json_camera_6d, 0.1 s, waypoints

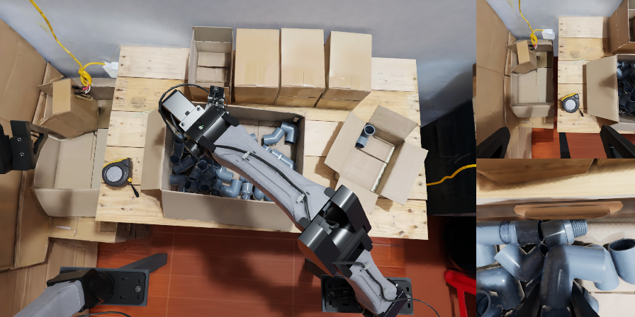R -65 -45 739, -5 -5 100, 99 14 6, 26. L -350 -39 469, 1 -31 95, 100 3 0, 92. Camera 753, 0 -21 -98
{"right": {"position": [-0.065, -0.045, 0.739], "rotation": [0.142, -0.989, -0.038, 0.989, 0.140, 0.056], "gripper": 0.026}, "left": {"position": [-0.350, -0.039, 0.469], "rotation": [0.032, -0.950, -0.312, 0.999, 0.034, -0.001], "gripper": 0.092}}

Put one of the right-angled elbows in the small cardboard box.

{"right": {"position": [-0.062, -0.049, 0.722], "rotation": [0.151, -0.988, -0.031, 0.987, 0.149, 0.055], "gripper": 0.020}, "left": {"position": [-0.350, -0.039, 0.469], "rotation": [0.032, -0.949, -0.312, 0.999, 0.034, -0.002], "gripper": 0.092}}
